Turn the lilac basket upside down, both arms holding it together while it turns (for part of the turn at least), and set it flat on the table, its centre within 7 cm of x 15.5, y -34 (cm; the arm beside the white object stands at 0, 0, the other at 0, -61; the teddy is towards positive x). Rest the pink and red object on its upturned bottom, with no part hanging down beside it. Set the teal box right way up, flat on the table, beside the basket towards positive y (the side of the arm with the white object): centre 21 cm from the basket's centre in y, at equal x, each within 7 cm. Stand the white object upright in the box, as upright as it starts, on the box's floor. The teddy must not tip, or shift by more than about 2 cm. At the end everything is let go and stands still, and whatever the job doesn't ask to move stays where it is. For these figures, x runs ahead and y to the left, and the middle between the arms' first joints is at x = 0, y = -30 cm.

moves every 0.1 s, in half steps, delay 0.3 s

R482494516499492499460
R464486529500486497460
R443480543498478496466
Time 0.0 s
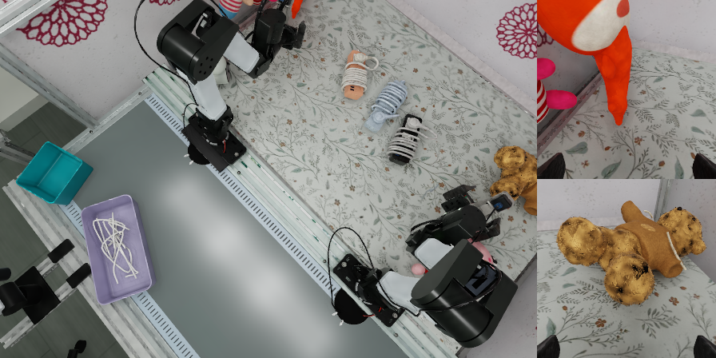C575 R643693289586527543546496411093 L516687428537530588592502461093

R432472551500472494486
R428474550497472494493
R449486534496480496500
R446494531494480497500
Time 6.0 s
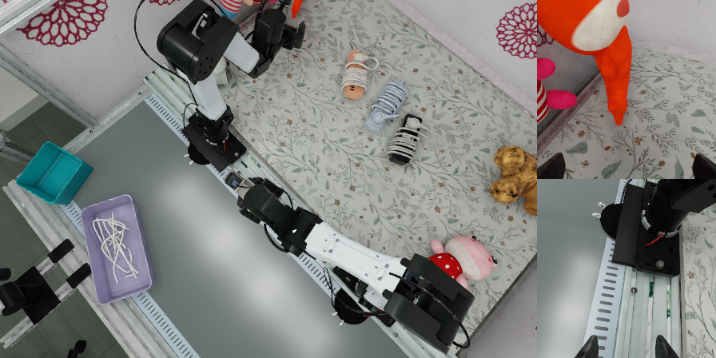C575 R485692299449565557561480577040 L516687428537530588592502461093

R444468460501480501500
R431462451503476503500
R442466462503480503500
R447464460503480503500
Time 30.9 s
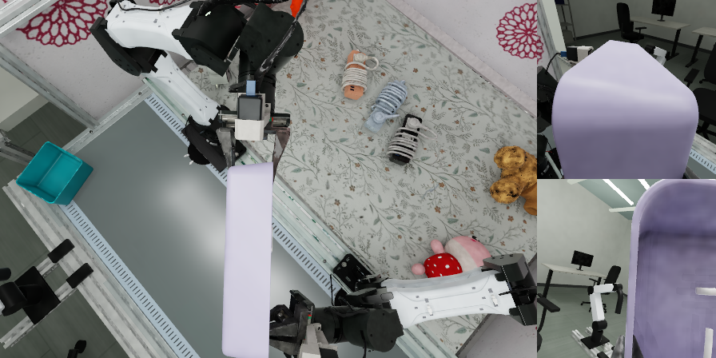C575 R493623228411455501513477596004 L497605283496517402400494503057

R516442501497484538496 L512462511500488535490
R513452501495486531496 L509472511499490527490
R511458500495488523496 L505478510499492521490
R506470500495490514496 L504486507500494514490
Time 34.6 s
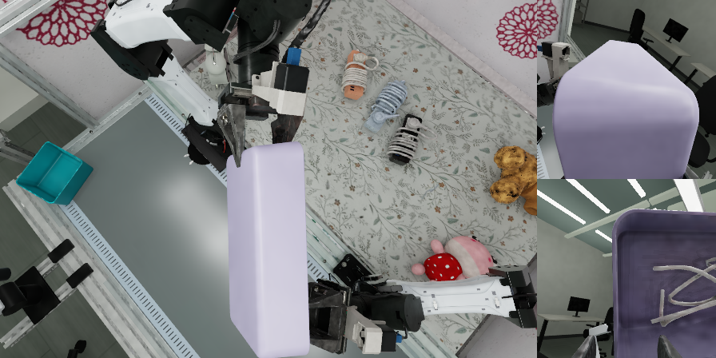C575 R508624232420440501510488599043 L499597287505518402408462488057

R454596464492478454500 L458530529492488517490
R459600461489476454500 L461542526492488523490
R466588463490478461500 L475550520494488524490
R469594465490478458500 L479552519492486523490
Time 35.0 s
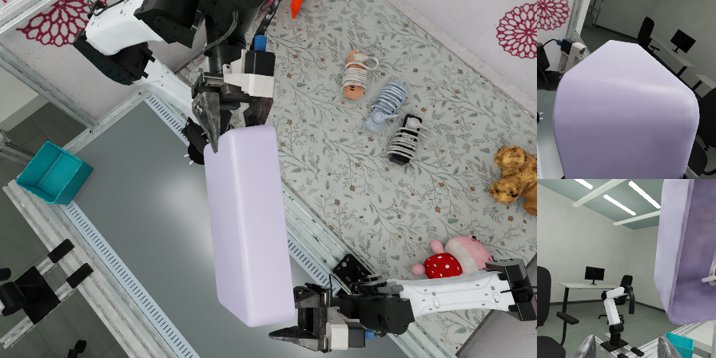C575 R502635229410457498502491600043 L489601294512516402412456482057

R471600464489480454500 L482558519491484524490
R478588465490480461500 L491550516492486520490
R482594464489480456500 L505552515492482520490
R486600468487482455500 L517558514491480521490
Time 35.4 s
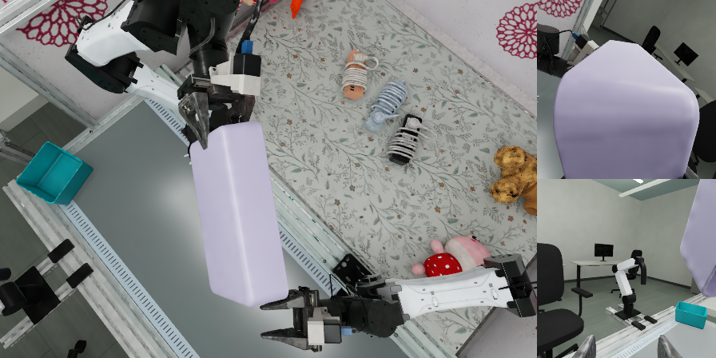C575 R498647227403474496496497600043 L485612298519516403422442475057

R489588468488484461500 L519554512491484519490
R495588470489484459500 L531552513491482519490
R499592472488486458500 L541548514491482516490
R501586473488488461500 L540546513492484514490
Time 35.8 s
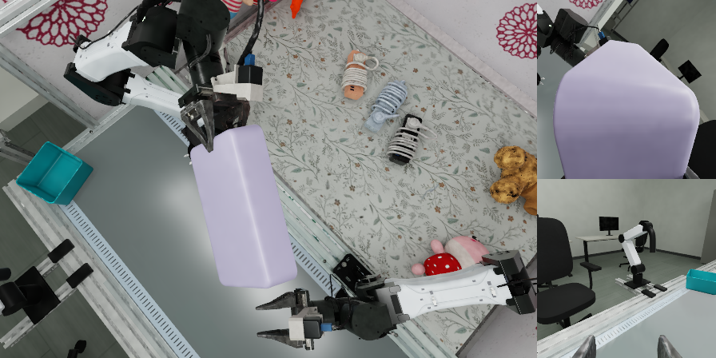C575 R497658225400493493493503600043 L485623301528516405436430469057

R505582474488488461500 L544546514492486514490
R508584480489490459500 L551542516490486513490
R511580483489492459500 L558544517490486513490
R514576485486494459500 L561544520490486513490
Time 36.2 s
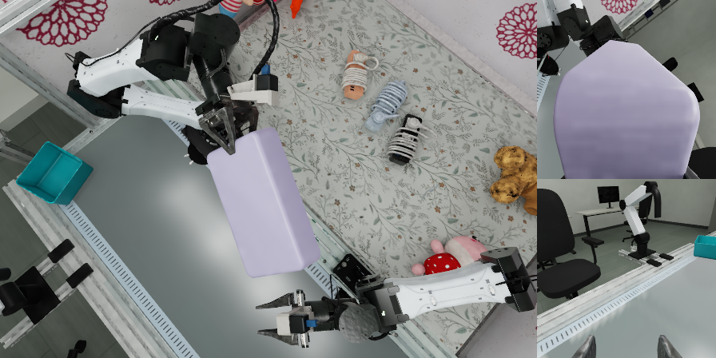C575 R497670223401510492493509599043 L492632303538518409450421464057

R515570487486496459500 L564542522490488510490
R517564488486498462500 L569544526490486510490
R511540488487498473500 L550530517493492504490
R511530491487500476500 L544526517493494504490
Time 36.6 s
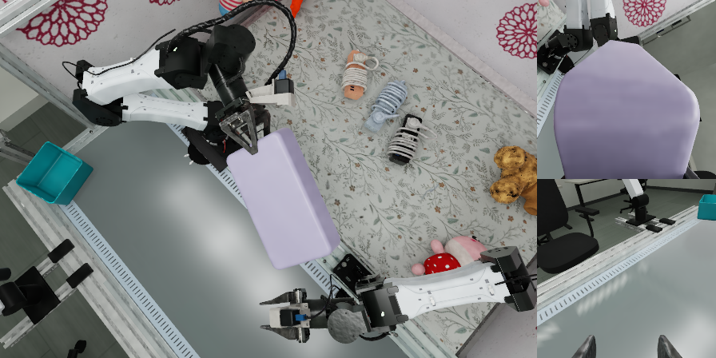C575 R500683224405532494499513599043 L503643308547520414467414462057

R513526495485502475500 L549528521494492503490
R514530500485504472500 L562544531493488507490
R510522495487502476500 L546536521493494504490
R513520504487506476500 L542536523493494504490
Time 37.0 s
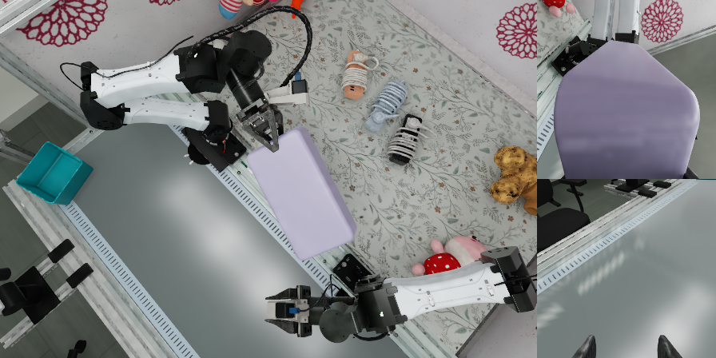C575 R502689226410543497504515599043 L510648311551521417476410463057

R514516508485510475500 L545534526493492502490
R517516517484514474500 L552544533493488504490
R519512524482518472500 L552556535492488509490
R522512529482522472500 L550556537493488507490
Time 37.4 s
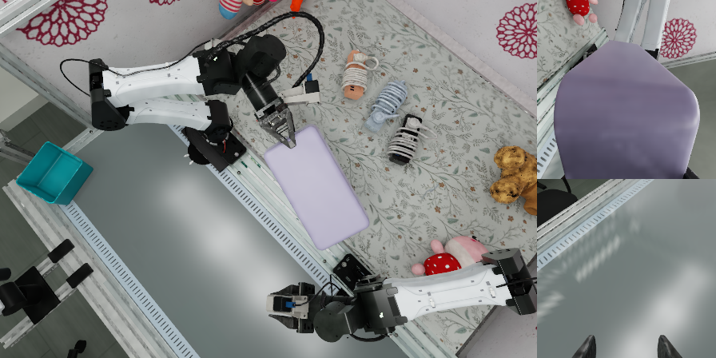C575 R505694228416554501512517598043 L517656316556523420488407465057

R519506524482520475500 L543548533494488503490
R521500531481524476500 L542550531494488503490
R522492540478530477500 L542554531493486504490
R518492528481522482500 L532536525496490499490
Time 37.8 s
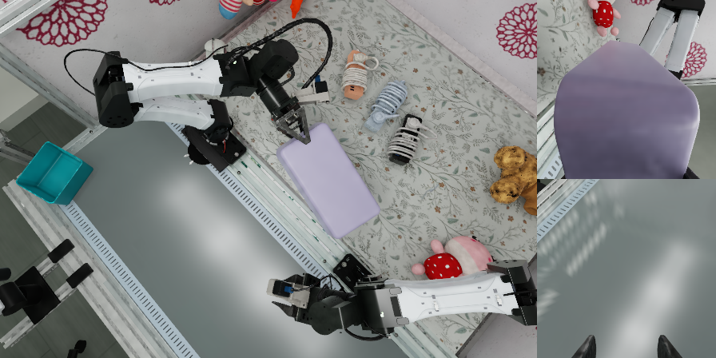C575 R508695235423563511528518594043 L525667322559526424503405469057

R519486529478524485500 L530536520496490499490
R522482535477528484500 L529534516496492496490
R527472550474536487500 L530538512494492497490
R528466552474538489500 L528538508494490500490
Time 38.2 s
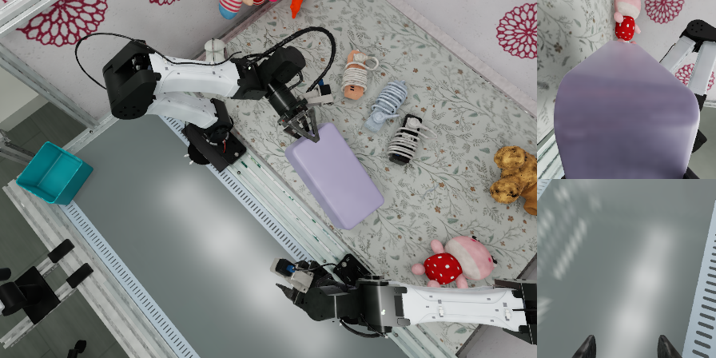C575 R511694244432570522546518587043 L530676326563529428513404474057

R519480524477522492500 L521516504497494494490
R522482521477522492500 L520508499498496490490
R525478526476526494500 L518508492497498489490
R519478524479524496500 L512510490497500492490
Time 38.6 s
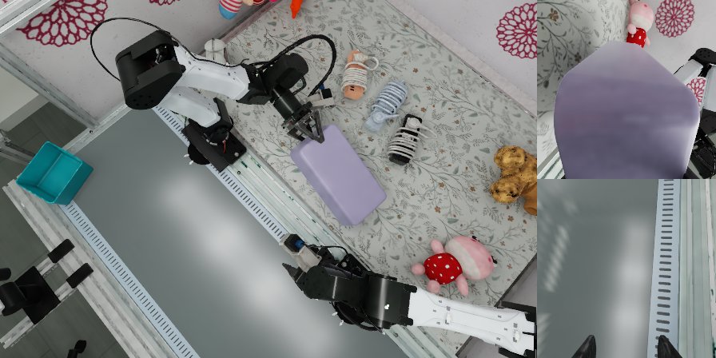C575 R517688257443575535568519571043 L534684328566530431522405479057

R523474525479526499500 L510514490497500492490
R529478525477528498500 L508514491498500490490
R523482519479522499500 L505510491500500489490
R527482520477526501500 L501518493501502490490
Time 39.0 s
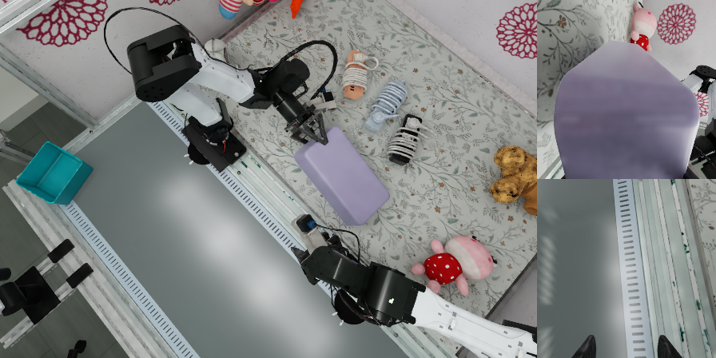C575 R522684263452578540579519558043 L536687327567529431523404482057

R535484522476528499500 L500522494502502486490
R524486515477522501500 L500518494503502489490
R530488515477524501500 L497514494503504489490
R539494512475526501500 L494512494503502491490
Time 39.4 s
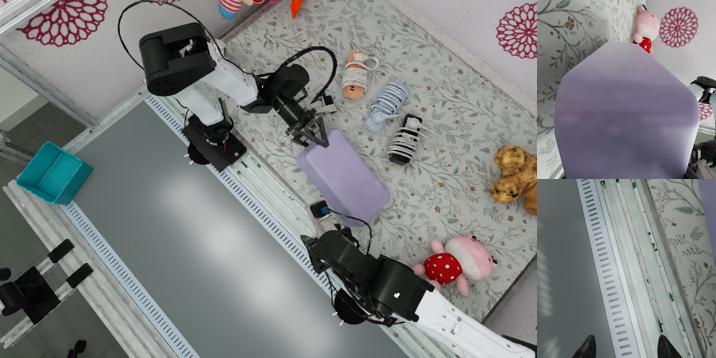C575 R530681270464581545590518540043 L538692327567528432524404483057

R556496517472536498500 L494510494503504491490
R560498513470538497500 L491508495501502493490
R557504501467536497500 L491510495503502497537
R559508496467536497500 L490516493506502500537
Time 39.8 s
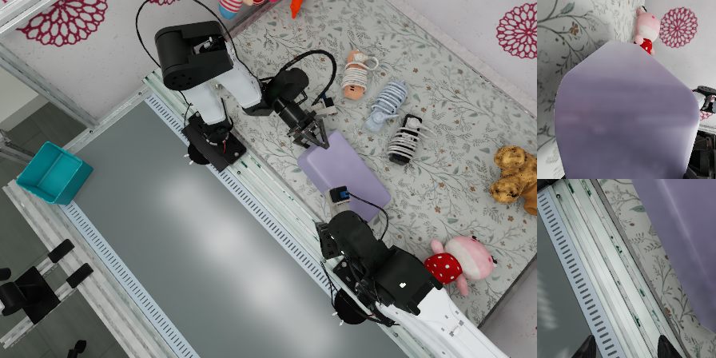C575 R539679276477585547597516518043 L538693327568527432520404483057

R559512490466536498500 L490526493510502507529
R558514486466536501500 L490536493514502511500
R556516482466536501500 L491542495516504512500
R556516479466536501500 L497538497519504509500
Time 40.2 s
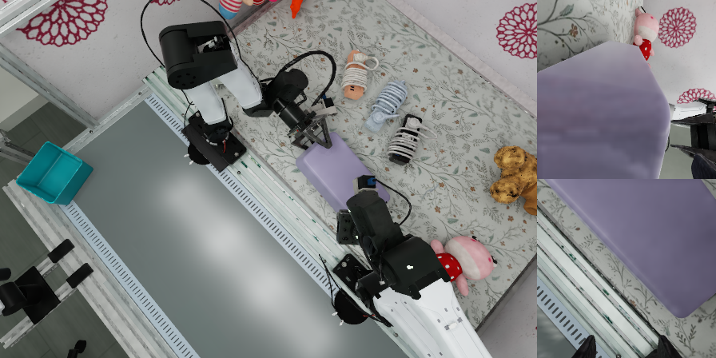C575 R552680279495591540599510491043 L538694327568527432521404482092

R554516475468536502540 L499532499519504507500
R556514473468538502540 L497528497516502507500
R556514473470538502529 L490522505510502504500
R557512472472540501509 L485516510507502501500
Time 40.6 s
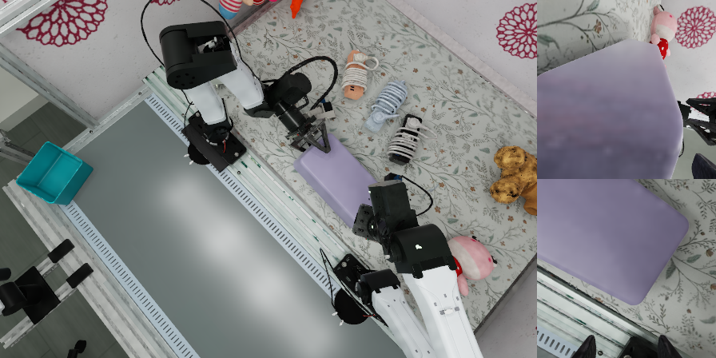C575 R565683277507596526594502465063 L538699326566536434527407476092

R557512472475540501505 L475510520506504500500
R559510470476542499500 L465504528504504498500
R560510469477542501500 L457500528503506497500
R561508467477544501500 L454500522501510496500
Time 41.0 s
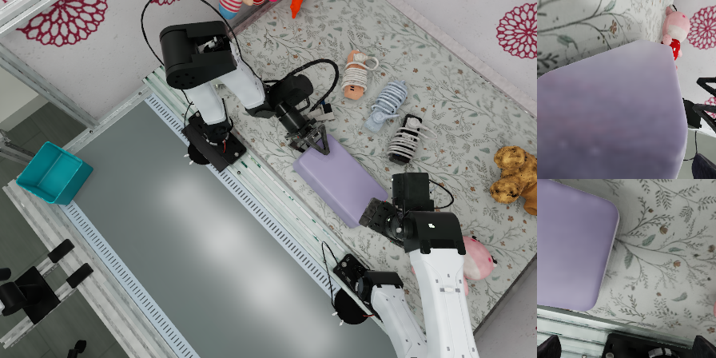C575 R577686273516598510582492443091 L537702328565541436531409473092

R561508464479546499500 L456504508500512497500
R560508463482544499500 L462504500499514499500
R558508459482546499500 L473502491499512499500
R554508458483544498500 L481500491500510497500
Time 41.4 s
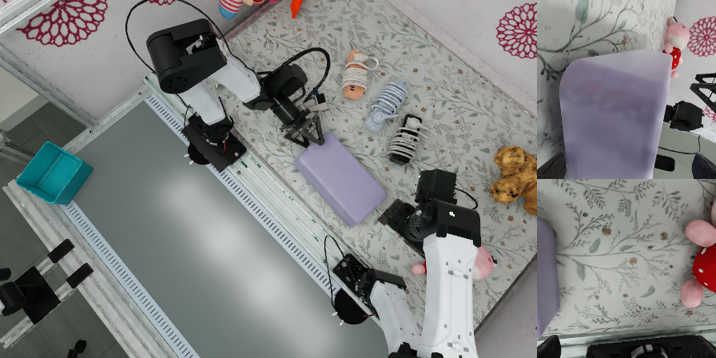C575 R589688268521598495564482425091 L533701335567541438531409472092

R536506471487532502500 L487496490498508496500
R528504477490528502500 L491496492498508496500
R524504481493526502500 L491496492498508496500
R524504481494526503500 L493496493498506496500
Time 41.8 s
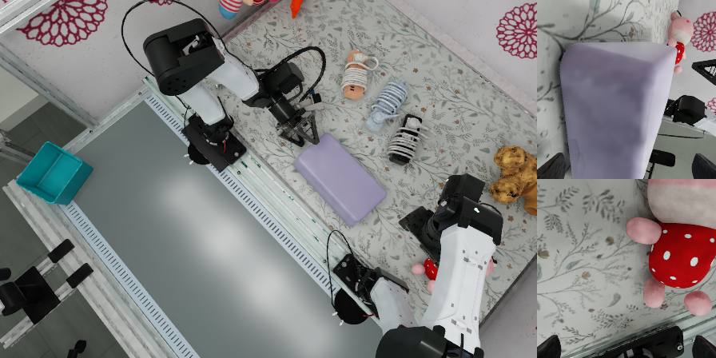C575 R599689260523595480545471415091 L530702335565542437531409472092

R517504485496520504500 L493496493498506496500
R512504490496518504500 L491496495498506496500
R508504494499516504500 L491496495498506496500
R507504493499516504500 L493496493498506496500
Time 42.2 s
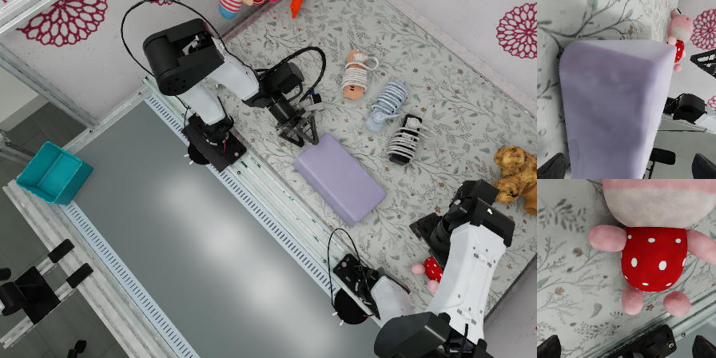C575 R604690256523594473534466412091 L530702334565542436531409472092

R507502493500516506500 L494496494500506497500
R504504496499514507500 L494496494500506497500
R503504497499512507500 L494496494498506496500
R503504497499512507500 L493498493500506494500
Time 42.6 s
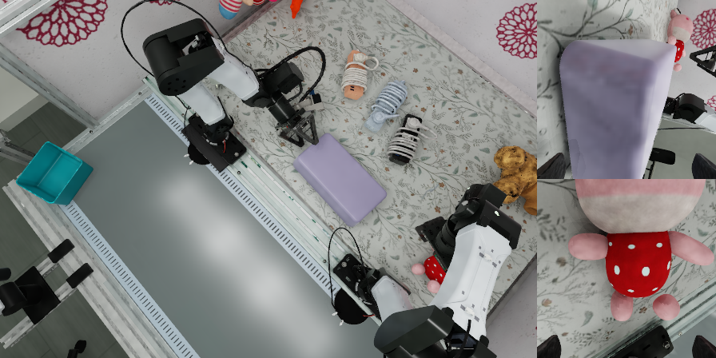C575 R606690254523593470528464411091 L530702334565542436531409472092

R500504500502510507500 L493498493498504496500
R497504503502508507500 L493498493498504496500
R494504506502506507500 L493498493498504496500
R493504507503506508500 L493500493
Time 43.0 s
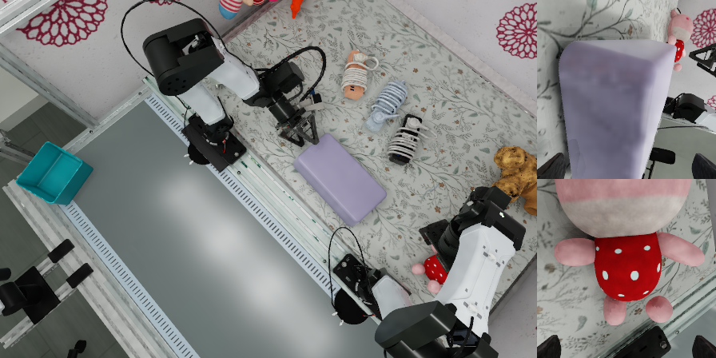C575 R608690252522592467525462411091 L530702334564542436531409472092

R492504506503506508500 L490500493
R492504506503506508500 L490500493
R492504506503506508500 L490502493
R492504506503506508500 L490502493
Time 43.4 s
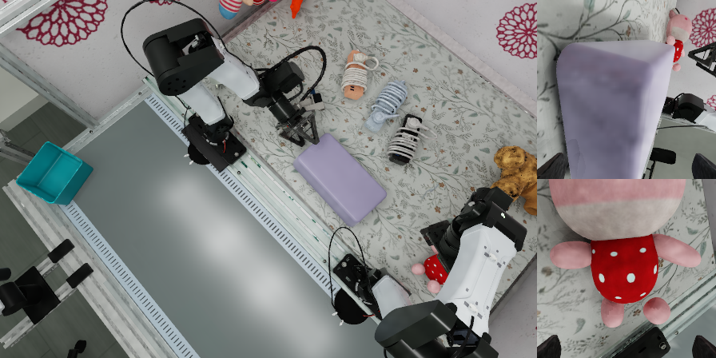C575 R608690252523592467524462411091 L531701335565541436529409471092

R492504506503506508500 L490502493
R492504506503506508500 L490502493
R492504506503504508500 L490502493
R489502506503504508500 L490502493
R490502505502502507500 L491502495
R490502502502502507500 L493502496
R490502502502500507500
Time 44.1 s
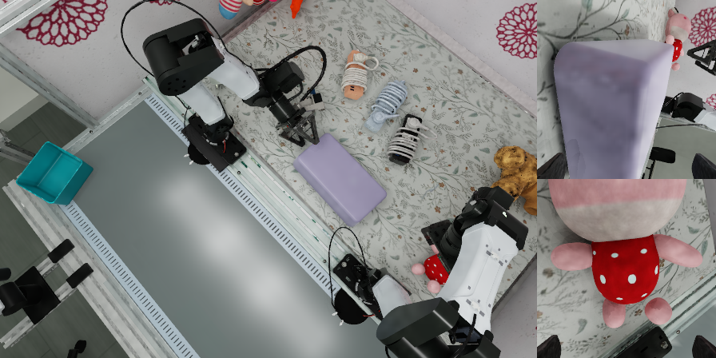C575 R608690252521592467523463410091 L530701334564541435529409472092

R490502502502500507500
R492502500500500506500
R492502500
R501510496500496506500 L508492518507496498500
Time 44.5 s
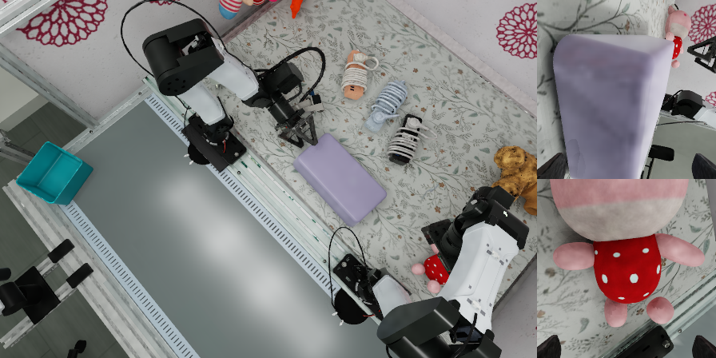C575 R608690253521592467523463410091 L530701334564540434529408472092

R510518493500492506500 L518482536513492495500
R514532488502492504500 L527470559518484495500
R512544487500488506500 L535460574523480497500
R510548487499488504500 L532462577524478498500
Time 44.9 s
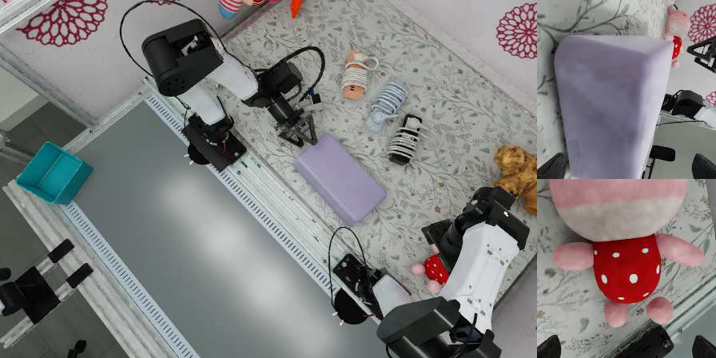C575 R609690252521592468522464409091 L530701335565540436528408471092

R510548490499488504500 L522464579526478502500
R511548491500490503500 L512466577524476506500
R510548490500492503500 L508464579524476506500
R508548488500492503500 L499462579526476508500
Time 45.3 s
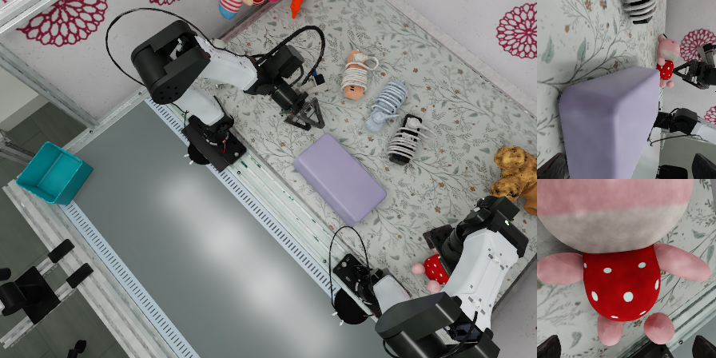C575 R611696250520593468524464410091 L535693347574542448526410464092

R508548491500492503500 L491462579524476509500
R507548490500494503500 L487460578524474509500
R507540493500494503500 L477460577523474511500
R504532496500494503500 L469458573524474512500
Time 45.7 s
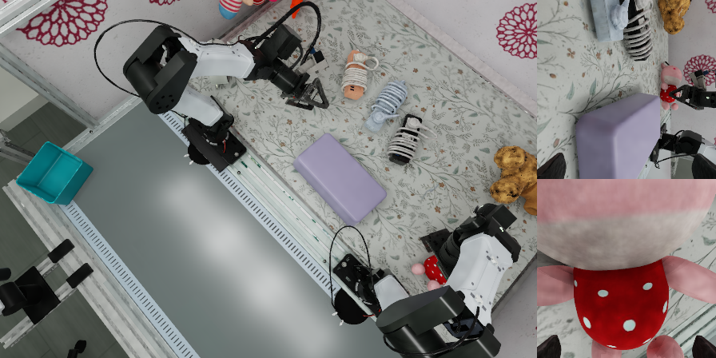C575 R612702248520593469525464410091 L535685359580547463530415457092

R501528496500494503500 L465458574523472514500
R498522496500494503500 L455460571523472514460
R496518496500494503500 L447462568522472515460
R494514497499494504500 L442464564520472516468
